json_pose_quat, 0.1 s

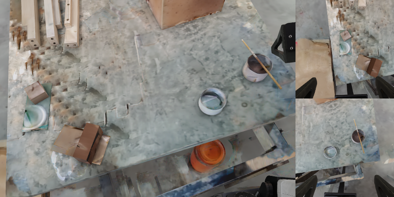R 274 -337 323, 48 2 -88, 1 -100 -1, 94. L 274 336 317, 47 -2 -88, -1 -100 2, 94. Camera 2 1 718, 45 -5 -89, -13 -99 -2
{"right": {"position": [0.274, -0.337, 0.323], "rotation": [0.008, -0.969, -0.001, -0.245], "gripper": 0.094}, "left": {"position": [0.274, 0.336, 0.317], "rotation": [0.010, 0.970, -0.004, 0.242], "gripper": 0.094}}

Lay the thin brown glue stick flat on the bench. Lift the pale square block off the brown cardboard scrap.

{"right": {"position": [0.279, -0.340, 0.320], "rotation": [0.003, -0.972, -0.011, -0.234], "gripper": 0.054}, "left": {"position": [0.272, 0.330, 0.315], "rotation": [0.012, 0.972, -0.015, 0.233], "gripper": 0.069}}
